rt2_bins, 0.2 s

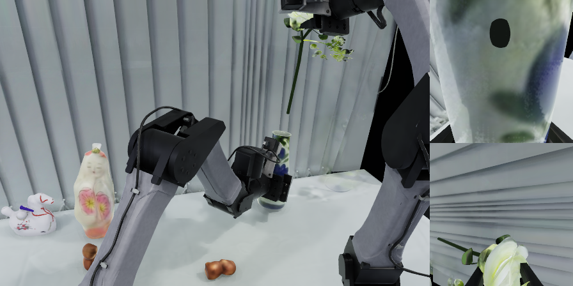R 334 -237 489, 91 26 -33, 36 -7 93, 33. L 388 -234 85, 62 -74 -26, -77 -64 -1, 81. Camera -334 133 560, 87 -24 -43, -27 -96 0

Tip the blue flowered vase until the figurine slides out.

0 119 134 128 128 128 128 255 128 128 124 129 128 127 147
